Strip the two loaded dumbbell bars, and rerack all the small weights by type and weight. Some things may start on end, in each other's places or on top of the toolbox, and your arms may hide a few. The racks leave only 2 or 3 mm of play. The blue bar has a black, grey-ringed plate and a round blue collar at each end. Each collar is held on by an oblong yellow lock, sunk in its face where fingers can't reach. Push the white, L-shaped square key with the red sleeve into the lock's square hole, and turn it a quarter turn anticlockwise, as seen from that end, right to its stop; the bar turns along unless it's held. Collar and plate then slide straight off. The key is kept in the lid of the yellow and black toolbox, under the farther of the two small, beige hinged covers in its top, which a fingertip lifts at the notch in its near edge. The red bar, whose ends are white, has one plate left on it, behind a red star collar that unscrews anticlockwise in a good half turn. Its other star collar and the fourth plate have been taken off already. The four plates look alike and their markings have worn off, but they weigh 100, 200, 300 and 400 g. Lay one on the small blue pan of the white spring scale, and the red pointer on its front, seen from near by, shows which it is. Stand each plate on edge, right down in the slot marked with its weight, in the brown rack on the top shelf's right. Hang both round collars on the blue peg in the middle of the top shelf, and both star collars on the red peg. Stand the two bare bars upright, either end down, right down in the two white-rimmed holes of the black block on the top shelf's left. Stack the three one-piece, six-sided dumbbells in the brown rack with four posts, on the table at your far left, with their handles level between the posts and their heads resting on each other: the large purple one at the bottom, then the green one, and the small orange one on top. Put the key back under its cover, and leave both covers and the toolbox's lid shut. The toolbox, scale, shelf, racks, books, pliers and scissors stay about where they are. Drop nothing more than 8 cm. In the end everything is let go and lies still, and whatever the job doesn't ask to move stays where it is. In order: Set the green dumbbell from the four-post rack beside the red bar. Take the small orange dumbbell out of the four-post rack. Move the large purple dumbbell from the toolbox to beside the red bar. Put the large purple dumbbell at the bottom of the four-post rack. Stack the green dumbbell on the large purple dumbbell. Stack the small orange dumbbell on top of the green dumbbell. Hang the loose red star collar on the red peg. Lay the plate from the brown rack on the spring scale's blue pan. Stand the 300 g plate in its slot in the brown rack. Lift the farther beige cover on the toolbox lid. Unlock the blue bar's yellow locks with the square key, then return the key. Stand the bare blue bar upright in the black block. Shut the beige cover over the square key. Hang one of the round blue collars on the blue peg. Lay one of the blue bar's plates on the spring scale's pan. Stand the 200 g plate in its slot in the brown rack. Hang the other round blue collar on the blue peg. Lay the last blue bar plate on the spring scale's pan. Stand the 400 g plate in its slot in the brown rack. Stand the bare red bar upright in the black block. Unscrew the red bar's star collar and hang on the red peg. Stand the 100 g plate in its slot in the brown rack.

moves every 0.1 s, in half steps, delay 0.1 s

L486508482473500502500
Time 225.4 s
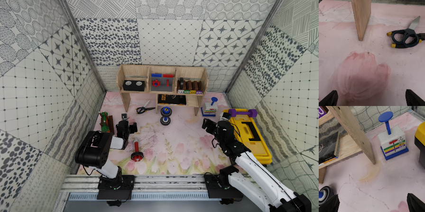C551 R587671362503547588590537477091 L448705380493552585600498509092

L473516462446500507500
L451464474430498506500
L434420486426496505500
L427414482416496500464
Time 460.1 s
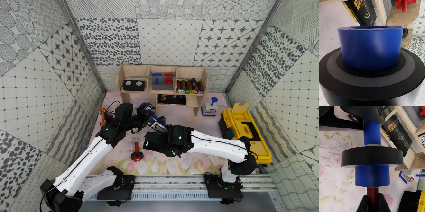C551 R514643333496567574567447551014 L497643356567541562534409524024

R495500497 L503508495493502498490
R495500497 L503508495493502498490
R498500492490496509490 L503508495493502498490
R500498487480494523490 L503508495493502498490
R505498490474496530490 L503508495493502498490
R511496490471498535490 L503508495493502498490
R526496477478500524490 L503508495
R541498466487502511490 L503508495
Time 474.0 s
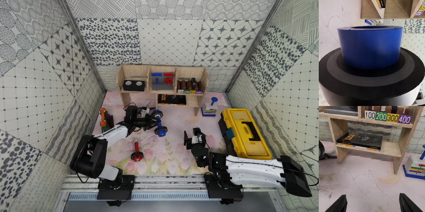C551 R547670343486517598597485517071 L507674364592532524531405507024

R367456447536488520500
R364450443530492526500
R357466450522494522500
R357480456516496518500
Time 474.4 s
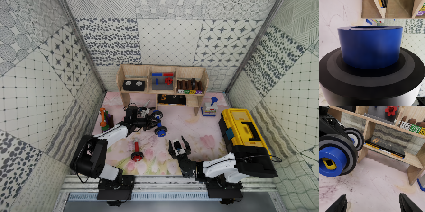C551 R527676335477506597593472524071 L507675363592532523531405508024

R411480497509500516500
R460480532505502515500
R490468535504502518500
R490468522502500518500
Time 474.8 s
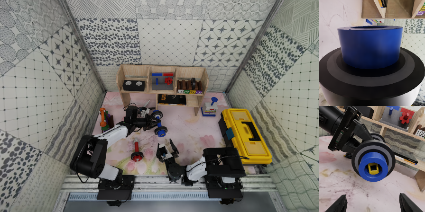C551 R515679334478502598592468522071 L507675363592532523531405508024

R482470502501494516500
R477472493501492516500
R477472495501492516500
R477472495501492515500
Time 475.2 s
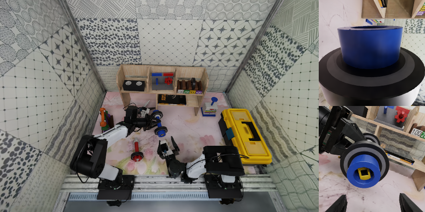C551 R516678337480502598593469519071 L507675363592532523531405508024

R479474494501494515500
R485478494502494512500
R493484498501498508500
R500490500500500506500
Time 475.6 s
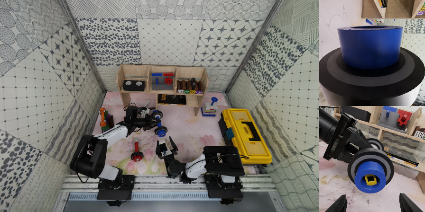C551 R513676336477500597594473522071 L507675363592532523531405508024

R501492502
R503494501
R503496501
hold
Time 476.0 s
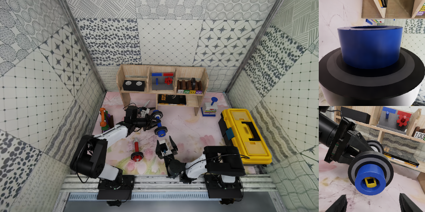C551 R513675336477500597594475522071 L507675363592532523531405508024

hold
hold
R495492510
R490482520500500500500
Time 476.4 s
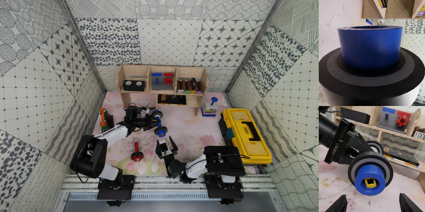C551 R513675336477500597594476522071 L507675363592532524531405508024

R486484528
R488496529
R492510526500500494500
R492514521499498492500
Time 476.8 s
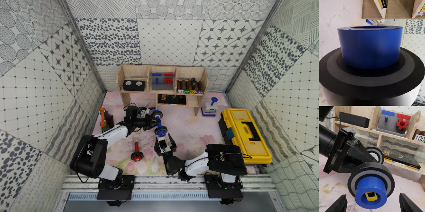C551 R511672339478499597595478522071 L507675364592532524531405508024

R491516518499498492500
R489518518499498492500
R490518520499498492500
R493520517498498492500
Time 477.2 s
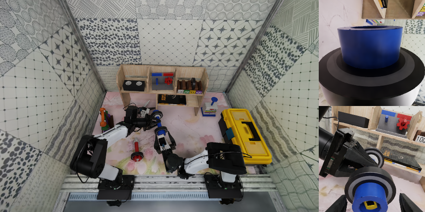C551 R510671342477499597595478522071 L507675364592532524531405508024

R495522512498500492500
R496522506499500492500
R495520504500500494460
R495520504500500494460
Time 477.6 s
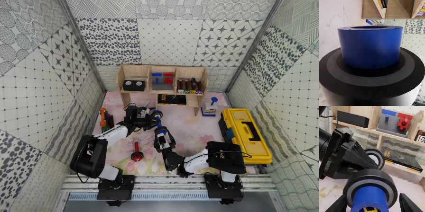C551 R510671343478499597595478522052 L507675364592532524531405508024

R497520503500500494460
R501518504499502492460
R503516503499502492460
R503516501499500492460
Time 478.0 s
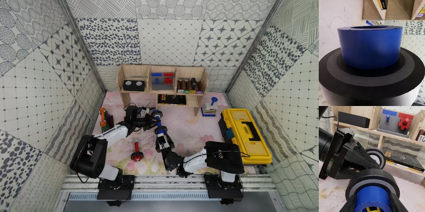C551 R509672344477499597595479522045 L507675364591532525531405508024

R503514501499500492490 L501498496
R502514499499500492490 L501498496
R502514499498500492490 L503498495
R502512499498500492490 L503498495
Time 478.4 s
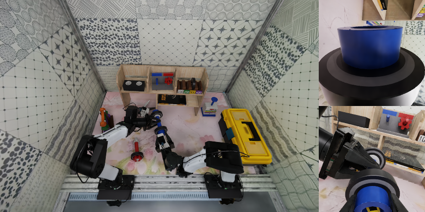C551 R509672344477499597595478522045 L507675364591533525532405507024

R502512499498500492490 L503498495
R502510499 L501496497
R502508499 L503496497
R503508501 L503494497
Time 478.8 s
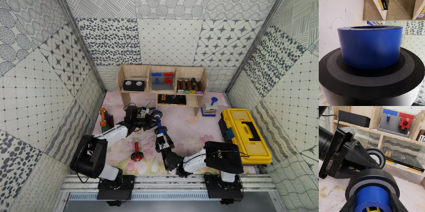C551 R509672344477499597595477522045 L507675364591533525532406508024

R503508501 L503494497
R511506490499502496490 L501494497
R518506477 L501496497
R528502464499504498490 L503496497
R536496448499508498490 L503494497
R534500430499506490490 L499494504
R533506420499502484490 L496496508
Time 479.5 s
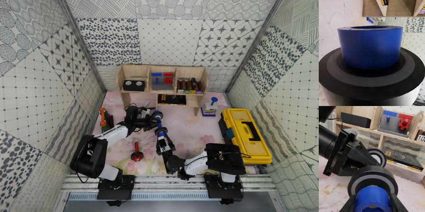C551 R511673337476499597594476523045 L508675362592532522531405509024

R512462433497492484490 L497498509
R490394455496484501490 L494506508504496505490
R482334476494482519490 L494512506502496506490
R476312485490480526490 L493514504500496506490
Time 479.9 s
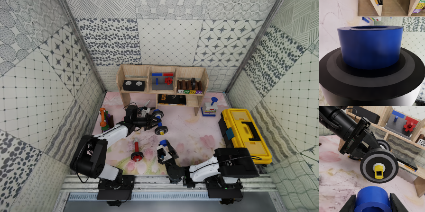C551 R511666328470504595589465529045 L508673363593529522528404507024

R478330505490484528490 L495514504500496506490
R483350525490490526490 L497514503500496506490
R481400565488502523490 L496514501499496504490
R479432597490510522490 L498512501
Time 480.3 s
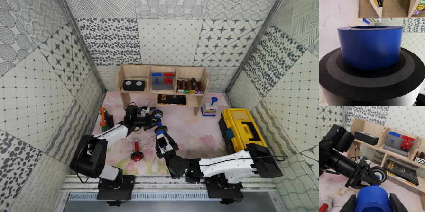C551 R507644330466504594591475534045 L507673364593530523529405506024

R482456626491518524490 L499510498
R479472637491520524490 L499508496
R481470643492518526490 L501508496
R484458644493518530490 L501508496
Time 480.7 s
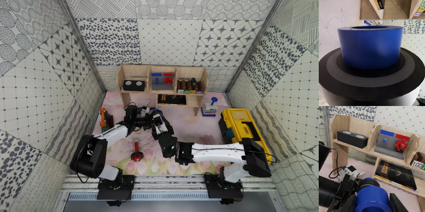C551 R505643353479509597595478522045 L507673364592531524530405506024

R486454643493516532490 L501506496
R484456644495514531490 L501506496
R483460642495512531490 L501506496
R484460644497510530490 L501506496
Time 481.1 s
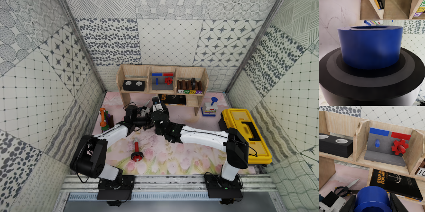C551 R504643379492514599598485511045 L507674364592531524530405506024

R486450633504510530490 L499506496
R493444620507508529490 L499504498
R494446584510504524490
R493450557509500522490
